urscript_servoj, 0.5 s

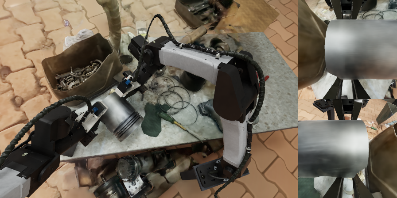R joints 28 126 102 -58 -48 -100, 339 4 107, -27 70 -66, 80 54 25, 21. L joints -33 73 29 6 10 26, 277 101 101, 56 -57 -61, -81 -53 -25, 20. Camera 53 46 623, 43 -24 -87, -27 -96 13
servoj([0.4802, 2.2062, 1.7804, -1.0195, -0.8462, -1.7369]) # right
rq_move(199) # right
servoj([-0.5744, 1.2747, 0.5013, 0.1101, 0.1744, 0.4535]) # left
rq_move(199) # left

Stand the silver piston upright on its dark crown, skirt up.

servoj([0.4508, 1.9550, 1.4479, -0.5694, -0.9587, -1.8562]) # right
rq_move(255) # right
servoj([-0.8334, 1.1594, 0.4755, 0.1896, -0.3512, 0.6561]) # left
rq_move(255) # left
